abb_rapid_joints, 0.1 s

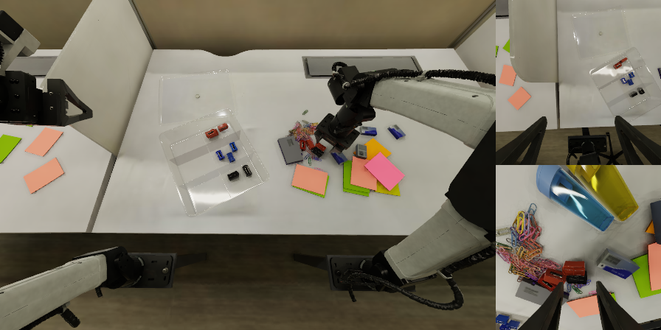R joints 11 112 81 -57 0 53, 360 -238 43, 4 1 -100, -66 -75 -3, 45. L joints 12 77 97 -84 7 12, 275 348 296, 46 -2 -89, -3 -100 1, 94. Camera 57 5 554, 41 1 -91, 1 -100 -1
T_ROB_R: MoveAbsJ [11.3,111.6,80.7,-57.0,-0.2,52.9], vmax, fine, tool0;
T_ROB_R: g_MoveTo 44.9;
T_ROB_L: MoveAbsJ [11.8,77.0,97.1,-83.6,6.7,11.7], vmax, fine, tool0;
T_ROB_L: g_MoveTo 94.0;

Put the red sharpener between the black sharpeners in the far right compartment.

T_ROB_R: MoveAbsJ [10.9,112.0,81.6,-55.0,-0.3,51.9], vmax, fine, tool0;
T_ROB_R: g_MoveTo 45.9;
